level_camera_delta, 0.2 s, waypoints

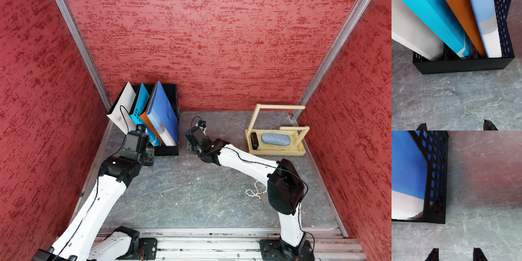R 2 739 513, -25 71 66, 96 28 6, 31. L -198 651 416, -8 71 70, 100 10 2, 49. Camera 895, 1 78 63, 100 -2 0

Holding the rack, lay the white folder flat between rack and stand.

R470510510500503498499 L490480510512518491501
